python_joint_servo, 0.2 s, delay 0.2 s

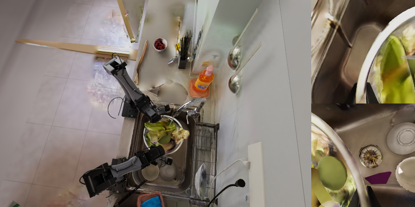R joints 35 74 25 -13 -1 48, 209 -70 228, 36 29 -89, -15 -92 -36, 11. L joints -42 55 18 -31 -20 -61, 182 156 236, 49 3 -87, 36 -92 17, 13. Camera 203 -189 1428, -5 35 -94, 99 14 0
right.servo_j([0.615, 1.286, 0.440, -0.236, -0.018, 0.835])
right.gripper.move(0.011)
left.servo_j([-0.729, 0.951, 0.315, -0.542, -0.353, -1.063])
left.gripper.move(0.013)

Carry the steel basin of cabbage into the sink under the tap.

right.servo_j([0.612, 1.686, 0.302, 0.313, -0.040, 0.782])
right.gripper.move(0.000)
left.servo_j([-0.673, 1.400, 0.115, 0.111, -0.341, -0.992])
left.gripper.move(0.000)
